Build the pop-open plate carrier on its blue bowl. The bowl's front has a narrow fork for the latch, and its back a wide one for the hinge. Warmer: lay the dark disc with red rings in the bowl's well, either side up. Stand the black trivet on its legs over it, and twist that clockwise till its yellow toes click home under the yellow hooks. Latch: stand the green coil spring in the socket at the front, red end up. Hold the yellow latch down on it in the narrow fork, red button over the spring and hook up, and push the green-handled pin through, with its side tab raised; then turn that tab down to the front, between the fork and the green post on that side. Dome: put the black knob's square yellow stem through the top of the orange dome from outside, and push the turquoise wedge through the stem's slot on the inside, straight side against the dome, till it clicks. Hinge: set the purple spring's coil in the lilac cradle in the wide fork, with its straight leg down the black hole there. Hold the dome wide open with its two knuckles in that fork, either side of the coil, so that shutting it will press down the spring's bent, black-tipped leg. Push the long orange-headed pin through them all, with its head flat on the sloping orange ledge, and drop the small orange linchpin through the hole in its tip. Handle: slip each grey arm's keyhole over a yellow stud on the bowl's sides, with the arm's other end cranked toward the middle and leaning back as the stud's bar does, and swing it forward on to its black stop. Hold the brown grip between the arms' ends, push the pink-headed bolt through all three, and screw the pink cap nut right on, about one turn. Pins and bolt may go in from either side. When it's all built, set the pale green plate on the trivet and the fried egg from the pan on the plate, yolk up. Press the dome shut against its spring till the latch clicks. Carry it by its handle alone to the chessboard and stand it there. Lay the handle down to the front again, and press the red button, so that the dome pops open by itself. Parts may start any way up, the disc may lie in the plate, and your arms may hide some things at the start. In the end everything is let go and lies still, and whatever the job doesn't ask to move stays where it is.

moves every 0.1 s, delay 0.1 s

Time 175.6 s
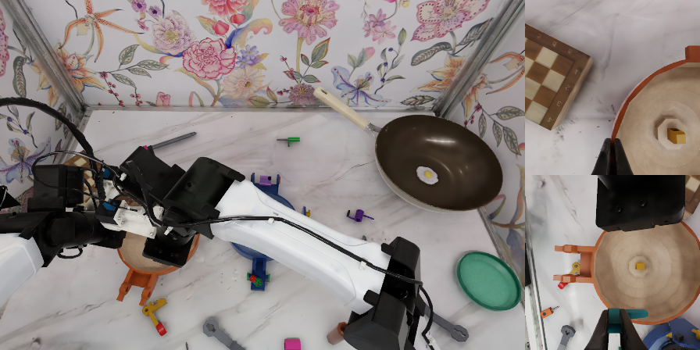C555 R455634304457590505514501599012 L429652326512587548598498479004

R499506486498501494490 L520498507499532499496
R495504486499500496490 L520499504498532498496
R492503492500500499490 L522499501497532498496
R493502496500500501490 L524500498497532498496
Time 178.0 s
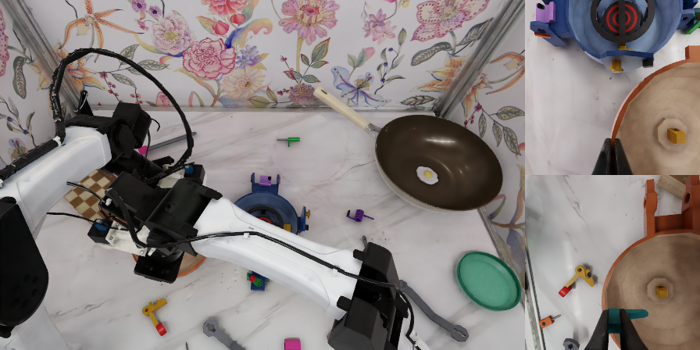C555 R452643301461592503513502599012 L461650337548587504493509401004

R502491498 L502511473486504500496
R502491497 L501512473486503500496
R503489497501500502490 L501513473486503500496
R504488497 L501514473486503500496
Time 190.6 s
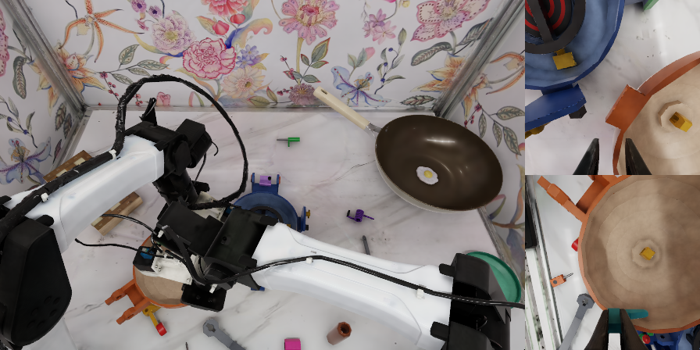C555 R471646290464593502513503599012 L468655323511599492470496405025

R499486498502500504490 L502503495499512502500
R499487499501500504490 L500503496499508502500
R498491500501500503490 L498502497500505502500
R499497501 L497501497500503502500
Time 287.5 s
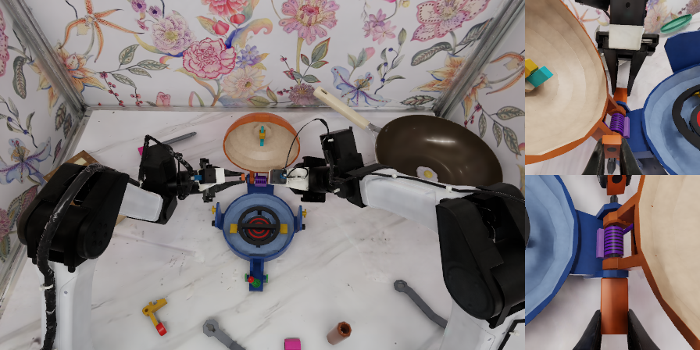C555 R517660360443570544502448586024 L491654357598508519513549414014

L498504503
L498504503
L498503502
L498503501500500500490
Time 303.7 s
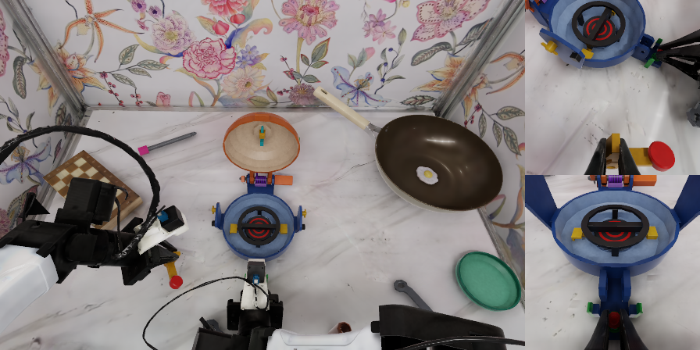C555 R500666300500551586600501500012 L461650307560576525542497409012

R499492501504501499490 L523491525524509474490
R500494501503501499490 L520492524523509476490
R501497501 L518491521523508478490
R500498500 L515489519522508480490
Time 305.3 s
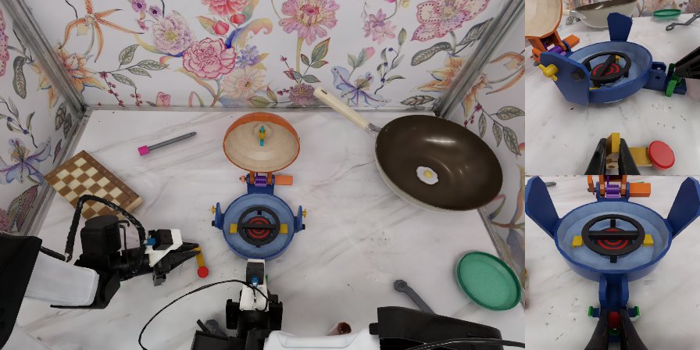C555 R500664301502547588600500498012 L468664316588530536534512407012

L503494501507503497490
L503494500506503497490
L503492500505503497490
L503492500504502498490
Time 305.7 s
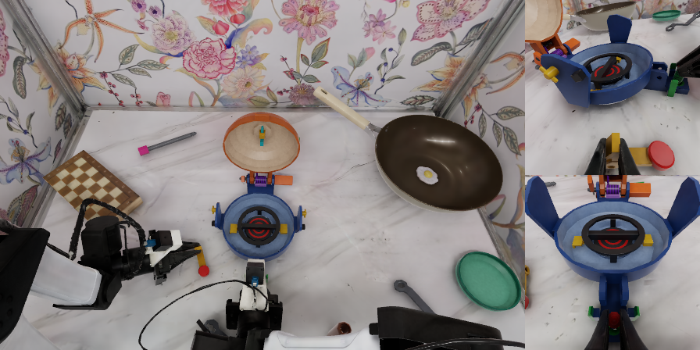C555 R500664301502547588600500498012 L468664316589528536533514407012

L503492499503502498490
L502492499503502498490
L502493499503502498490
L502493499503502498490
L502493500503502498490
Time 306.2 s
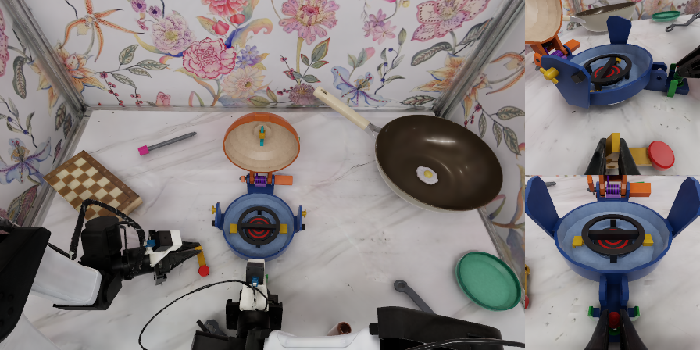C555 R500664301502547588600500498012 L468664316589527536533515407012

L502495500502502499490
L501496500
L501498500
L501498501
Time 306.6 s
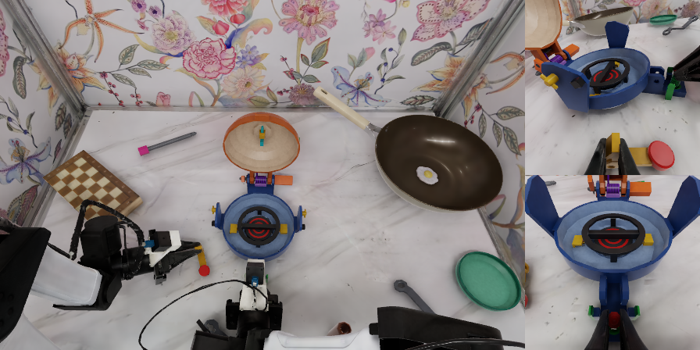C555 R500664301501547588600500498012 L468662316590526535532516407012

hold
hold
hold
hold
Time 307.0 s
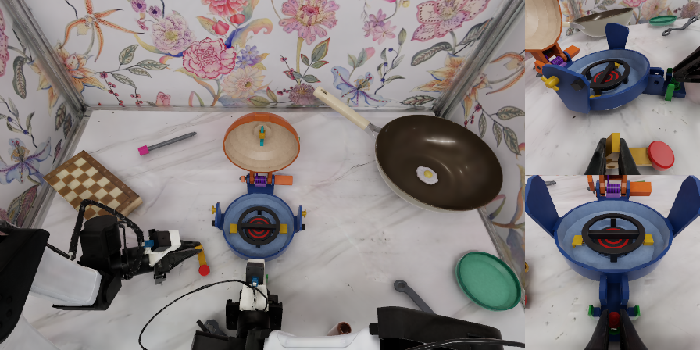C555 R500664301501547588600500498011 L468662316590526535532516407012

hold
hold
hold
hold
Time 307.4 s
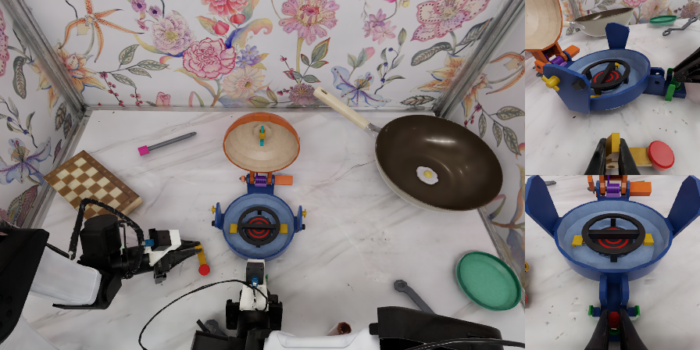C555 R500664301501547588600500498011 L468662316590526535532516406012

hold
R501503499495499499490 L500500502503500500490
R502506499490499499490 L500499503505500500490
R501503501493500500490 L500502503504500500490
R499499502497500502490 L499506501
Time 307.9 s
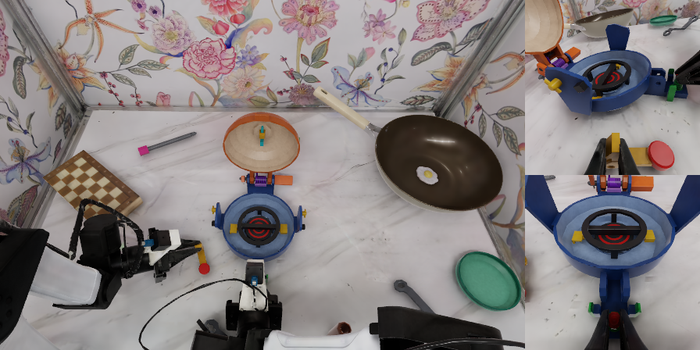C555 R500665300501550587600500499011 L468661317590525535532518407012

R499499501 L499509499499500500490
L500508499
R500500501 L500507498
L500507498498500500490
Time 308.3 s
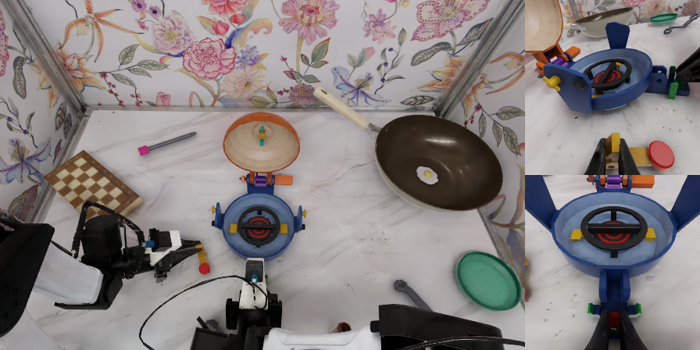C555 R500665300502551586600500498011 L468663317590525535532519407012

R501501501 L500506498
R501501502499500500490 L500505498
R501501500 L500505498
R500501498 L500505498
R499501498 L500505498
R499501498499500501490 L500504498
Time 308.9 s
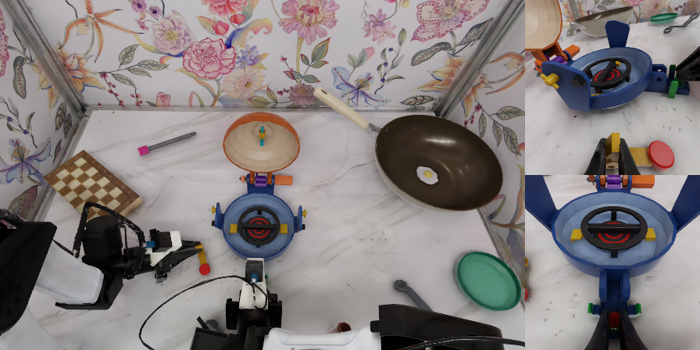C555 R500665300502551586600499499011 L468663317590525535532518407012

R500501500 L500503498
R501502501 L500502498
R502502502 L500502499
R503502503 L500502499
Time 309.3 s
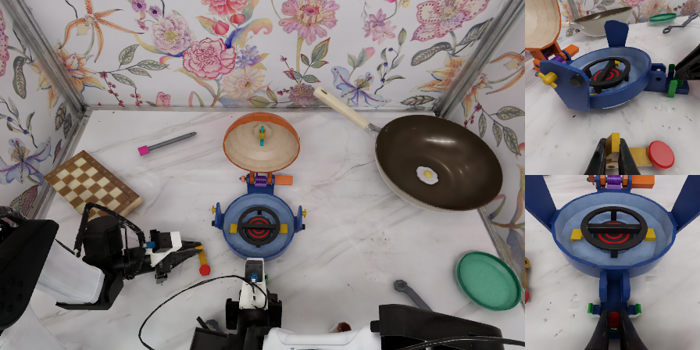C555 R500665300502551586600499499011 L468664316590525535531518407012

R501503501 L500502499
R500503498 L499502499
R499504498 L499502499
R499505499 L499502499
R500506500 L500502499
R501507500 L500502499
R501507500 L500502499
R501507500 L499502499
R501507500 L499502499
R501507500 L500502499
R501506500 L500502499
R501505500 L500502499
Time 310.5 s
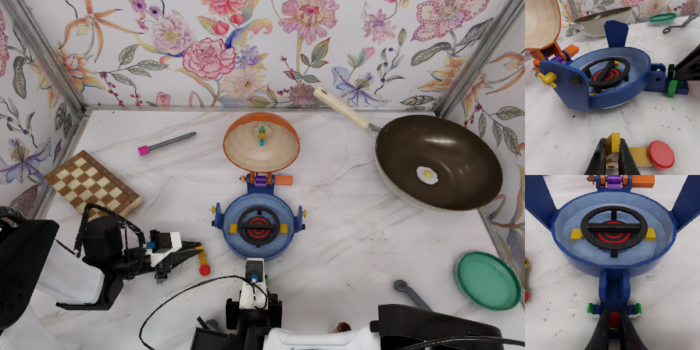C555 R500666300501551586600499499011 L468664316590525535531518407012

R500504499 L500502499
R500503499
hold
hold
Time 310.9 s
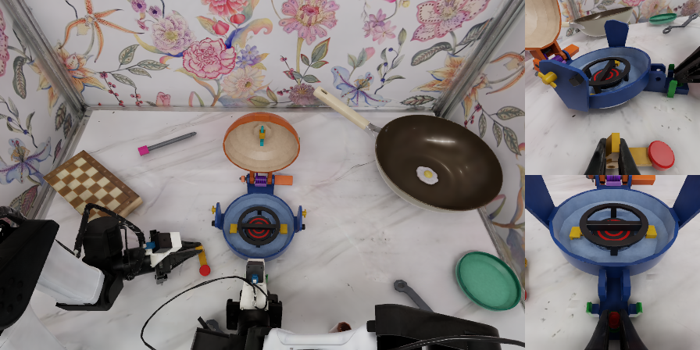C555 R500667300501551586600500498011 L468664316590525535531518407012

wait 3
L499502500
L499503500
L500503500
L500503500
R501501500500499499514 L500503499499500500528
R501501500500499499508 L500502499499500500528
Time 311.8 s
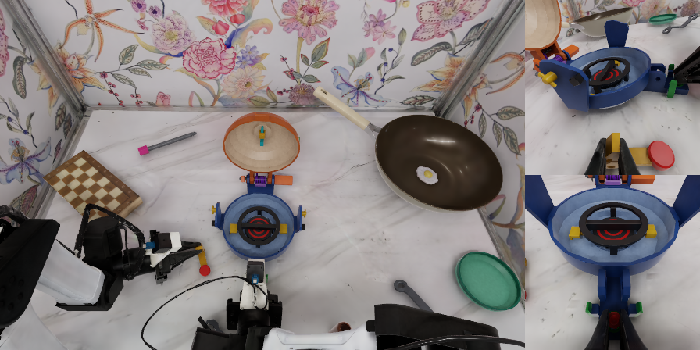C555 R500667300501552586600500498012 L468664316590525535532518407014

R501501500500499499505 L500501500500500500522
R501498501 L501492505504501499500
R502496502 L501490506506501499500
R502496502 L501490506506501499500
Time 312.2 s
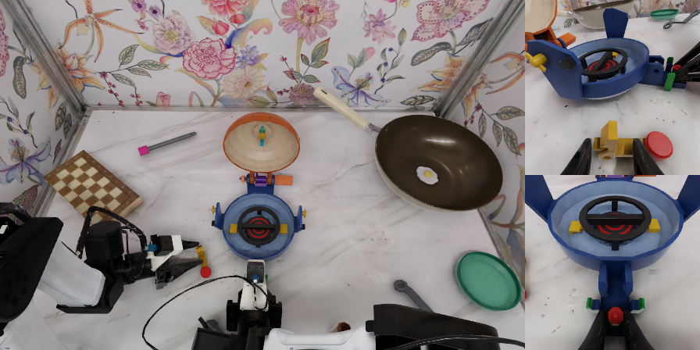C555 R500668300500554584600501499018 L468667315589528535533513406038

R502496502 L501490505505501499500
R502496502 L501491505505501499500
R501495502 L501492503504501499500
R501494501 L499492500502501499500
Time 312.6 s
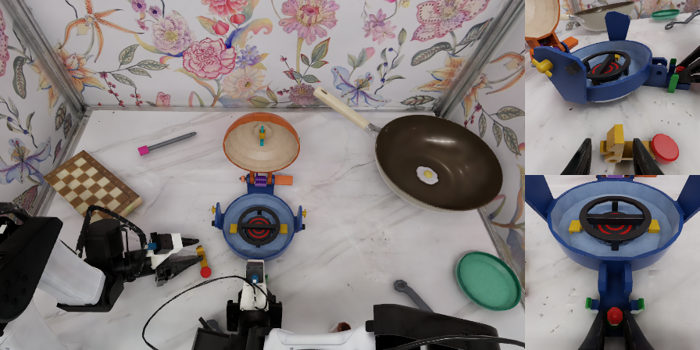C555 R500668300501553585600500500018 L468666316589527536533516407038

R501493500 L496493498
R500492498 L492492495
R500491497 L488494492
R499488496 L487489489497501500500
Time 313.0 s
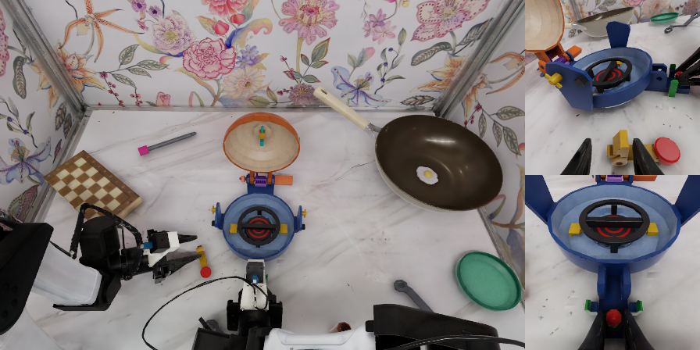C555 R500668300501552585600499499018 L467662316590524537532520407038

R498484496 L488485486495501500500
R497476494500501503500 L492484483490497503500
R497469493500501504500 L495487480483493506500
R503459499501502505500 L498498481479490507500
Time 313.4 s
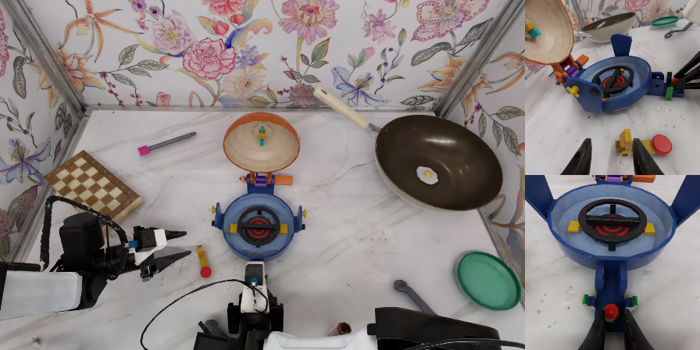C555 R501666299502552585600496500018 L463654315589525539533524409038

R511453505501502504500 L497510483476487508500
R517451511501502503500 L497518486474486508500
R521451514 L496519488475485508500
R524455516 L496518489477484508500
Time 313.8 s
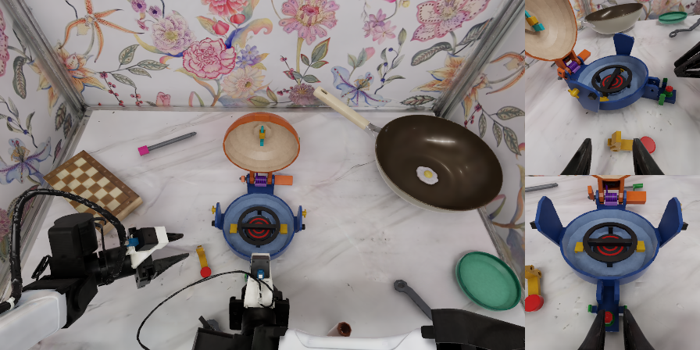C555 R503654300500552586600502499018 L463650311583535544540517410038

R525458515 L496517491478484509500
R525461516499499497540 L496517492479483509500
R525463518498499498540 L495517493480482508500
R524465518498498498525 L494514496482481508500
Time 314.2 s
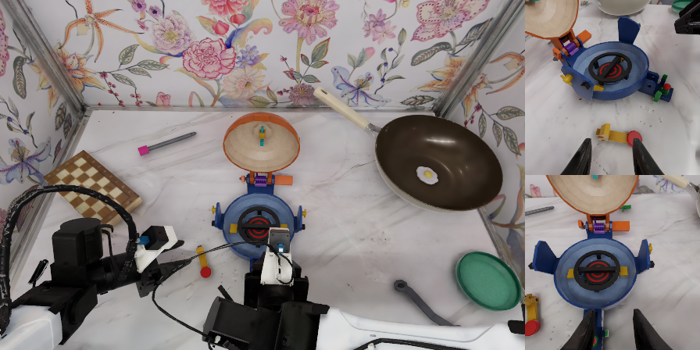C555 R511639307502550587600501497057 L465651308574548547550506414038

R522467520497496498500 L493512497483480508500
R520469522497493499500 L493512498484480508500
R518470524497492500500 L492510499485479508500
R515472526498487501500 L492510499487478508500
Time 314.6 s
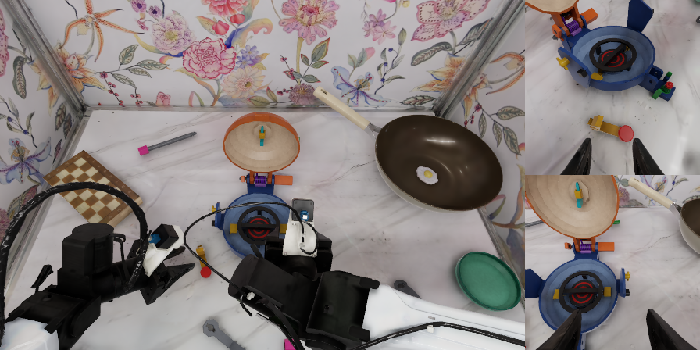C555 R519630314504550586600499496061 L466653307566557550560501420038

R511474528499483502500 L492509500488478508500
R508475529499480502500 L492508500489477508500
R504475532500478503500 L491507502490476507500
R500475534501476504500 L491506502492476507500
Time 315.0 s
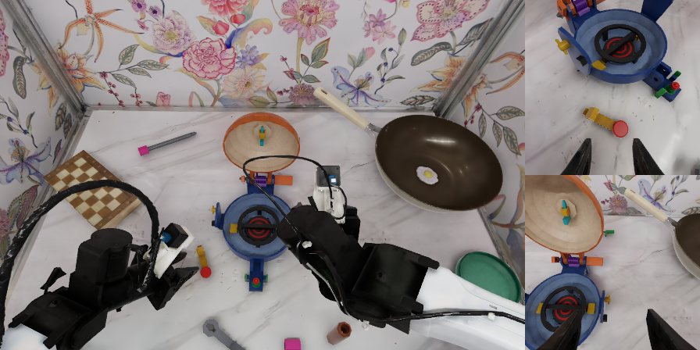C555 R528624324499552585600497504061 L467654305555565552571497429038

R498477534502476505500 L490505503494475507500
R496478535503474505500 L490504504496474506500
R494477536504474506500 L490503505498473505500
R493475537505474506500 L490503505498473505500
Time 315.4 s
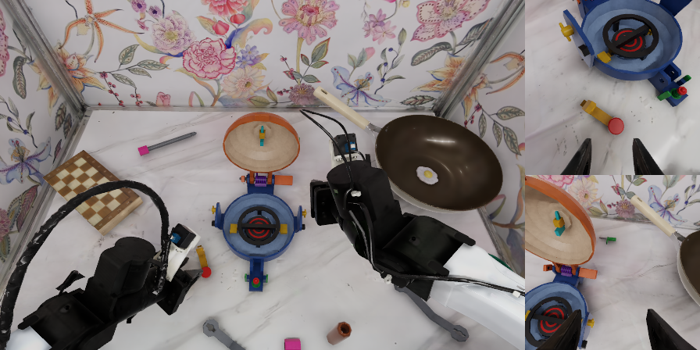C555 R535622336488555583598496517061 L468656304543570556581497442038

R490476539505473506500 L490503506500473505500
R489475541506473507500 L490501507502473504500
R489475540507473507500 L490500508504473503500
R489477541508474507500 L489499509506473503500
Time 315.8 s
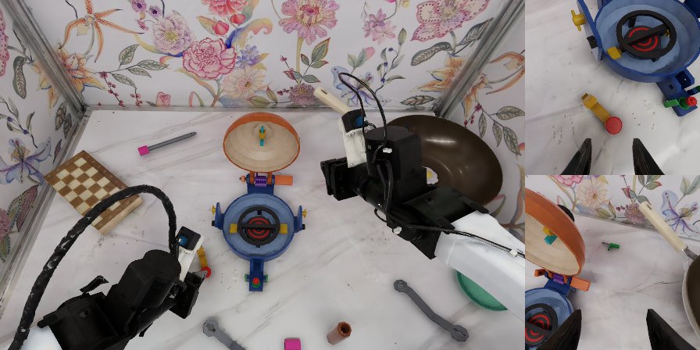C555 R541622351474557578594498534061 L470657303529572563591499459038

R488479541509473507500 L490497509508473502500
R488480540509474507500 L490495509510474502500
R488483540509474506500 L491494510512475501500
R488484540509474506500 L492493511513475501500
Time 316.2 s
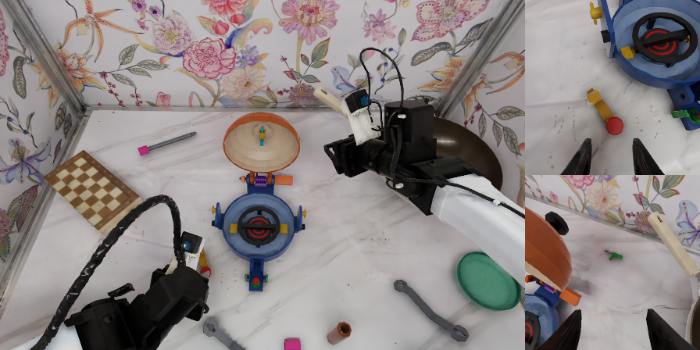C555 R543625364460557572587500549061 L470659302515570570597503476038

R489485537509475506500 L492492511513476501500
R489490536509476506500 L493491511515476500500
R488494535508475506500 L493491511516476500500
R487496532507476505500 L492492510516478500500
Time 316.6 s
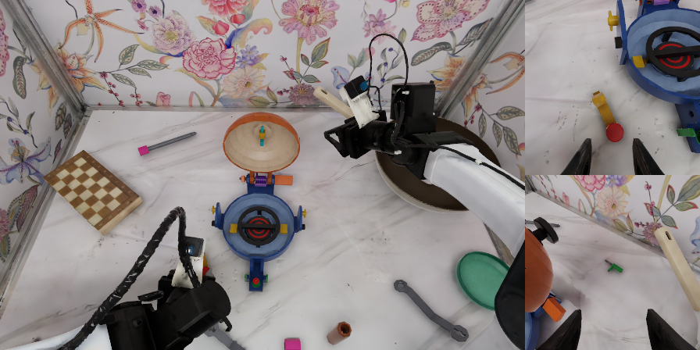C555 R543628378447554565578500563061 L471659303503564577600505493038

R486502530506476505500 L492492510516478500500
R485507527505476505500 L491492510517479500500
R485508524505477505500 L491493509517480501500
R482513520504482505500 L489495508517481503500
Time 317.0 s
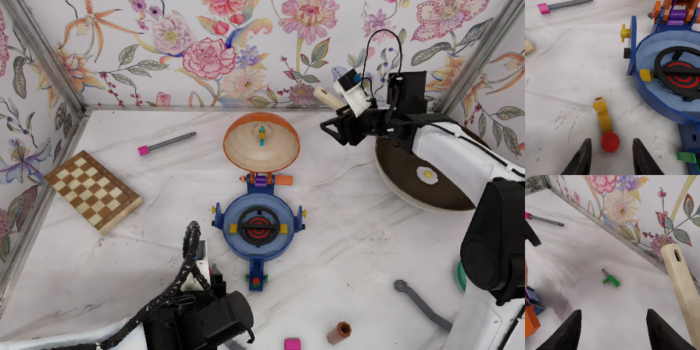C555 R542633388438552558567498574061 L473659305493556582600502508038

R480516517503486506500 L489496507517482504500
R477518518503489506500 L489496507518482504500
R475519518504491506500 L487498508516485504500
R472520517505493506500 L485499508514488505500
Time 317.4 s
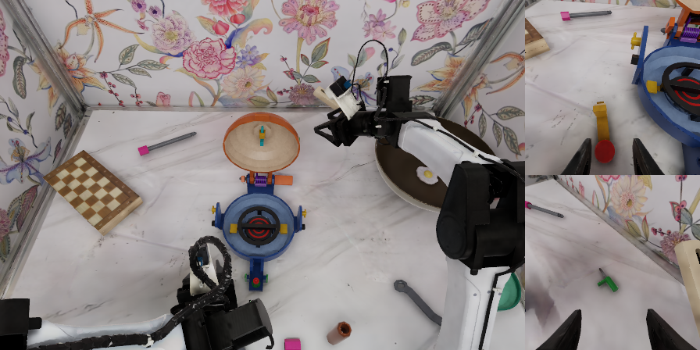C555 R540644395433553552562500579061 L473660307481548586597499523038

R469519514505493506500 L484500508512490505500
R468516512506494506500 L487499507510493506500
R471511510506496506500 L489498507508495506500
R475507508506497505500 L490496506507496506500
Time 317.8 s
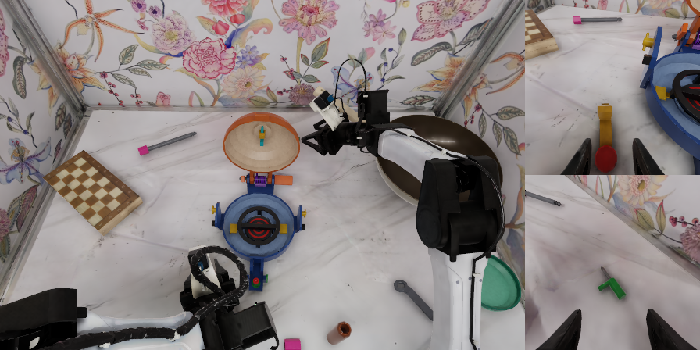C555 R531658398431553549558501581061 L472663308474542587595497530038

R479505506506497505500 L490496505506497506500
R482507504504497505500 L489497504505497507500
R487506502502498505500 L489497503505497507500
R489505503501498505500 L488497502505498508500
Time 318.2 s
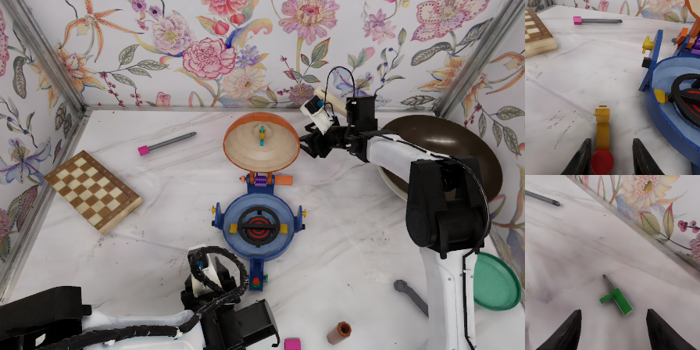C555 R528660399431551551558498582061 L472663309475542587595494530038

R490503504501498505500 L488497502505498509500
R489502506502497505500 L488497502505498509500
R489500507502497505500 L487497501504498509500
R488496509503497505500 L487497501503498509500
